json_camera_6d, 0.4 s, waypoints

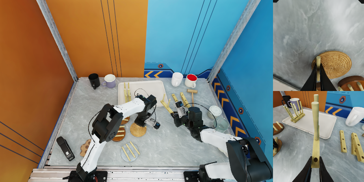R 237 147 906, -42 -23 88, 87 -37 32, 18. L 41 222 930, 4 67 74, -51 65 -57, 8. Camera 874, 0 -65 -76
{"right": {"position": [0.237, 0.147, 0.906], "rotation": [-0.256, -0.898, -0.356, 0.870, -0.375, 0.319], "gripper": 0.018}, "left": {"position": [0.041, 0.222, 0.930], "rotation": [0.862, 0.351, -0.365, -0.505, 0.649, -0.569], "gripper": 0.008}}

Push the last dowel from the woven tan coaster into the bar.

{"right": {"position": [0.237, 0.147, 0.906], "rotation": [-0.256, -0.899, -0.356, 0.870, -0.375, 0.319], "gripper": 0.000}, "left": {"position": [0.067, 0.176, 0.890], "rotation": [0.853, -0.029, -0.522, -0.328, 0.748, -0.577], "gripper": 0.000}}
